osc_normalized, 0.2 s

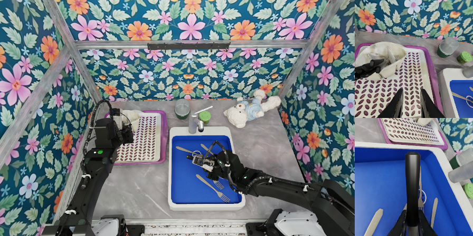R 264 -44 106, 58 57 -58, 81 -36 46, 15. L 372 284 231, 85 -15 -50, -7 -98 18, 24. Camera -109 70 892, 63 0 -78, -1 -100 -1

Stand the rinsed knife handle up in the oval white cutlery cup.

[0.032, 0.026, 0.014, 0.017, -0.059, 0.070, 1.00, -0.062, -0.077, -0.002, -0.035, -0.045, -0.040, 0.02]
